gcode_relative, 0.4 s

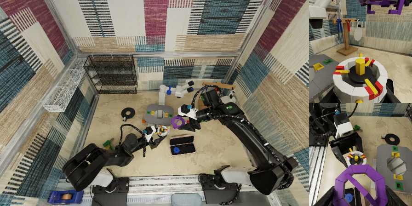R 232 -80 301, 7 81 -58, 100 -6 5, 66. L 228 16 189, 43 -90 0, -90 -43 0, 56. Camera -112 56 884, 63 -1 -77, -3 -100 -1

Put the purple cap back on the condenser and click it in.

T1 G91 G1 X1.1 Y49.0 Z-17.6 A-0.4 B0.1 C5.9 S54.9
T2 G91 G1 X0.0 Y0.0 Z0.0 A0.0 B0.0 C0.0 S49.5
